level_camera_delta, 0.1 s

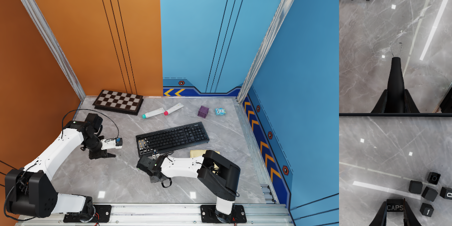R -47 864 299, -4 96 29, 97 -3 25, 24. L -315 758 360, 11 99 4, 23 1 -97, 23. Camera 885, 0 77 64, 100 0 0

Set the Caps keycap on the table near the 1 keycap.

R500496498501500501497 L500500500500500500477
